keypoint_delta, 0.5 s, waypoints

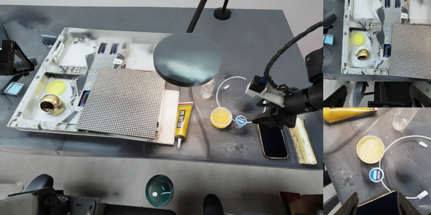R 277 460 233, -41 89 21, 46 0 89, 60. L -333 263 251, 2 89 45, 100 1 -5, 93. Camera 566, -2 87 48, 100 3 0

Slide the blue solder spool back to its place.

R497521500506505489511507497 L500500500504500500496500500
